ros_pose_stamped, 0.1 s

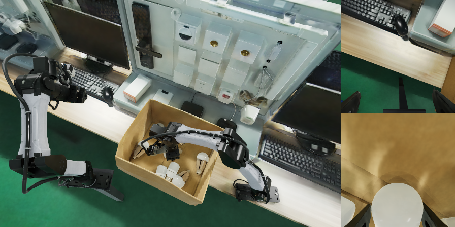R 158 16 27, -1 0 -100, 97 26 -1, 62. L 274 440 313, 46 0 -89, 0 -100 0, 92. Camera -173 8 982, 51 3 -86, 8 -100 1
right_pose: {position: {x: 0.1584, y: 0.0160, z: 0.0269}, orientation: {x: -0.608, y: -0.794, z: 0.003, w: 0.007}}
right_gripper: {position: 0.0623}
left_pose: {position: {x: 0.2740, y: 0.4402, z: 0.3131}, orientation: {x: -0.971, y: -0.001, z: -0.239, w: 0.000}}
left_gripper: {position: 0.0918}

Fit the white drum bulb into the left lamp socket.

right_pose: {position: {x: 0.1583, y: 0.0157, z: 0.0269}, orientation: {x: -0.608, y: -0.794, z: 0.004, w: 0.007}}
right_gripper: {position: 0.0221}
left_pose: {position: {x: 0.2741, y: 0.4402, z: 0.3131}, orientation: {x: -0.971, y: -0.001, z: -0.240, w: 0.000}}
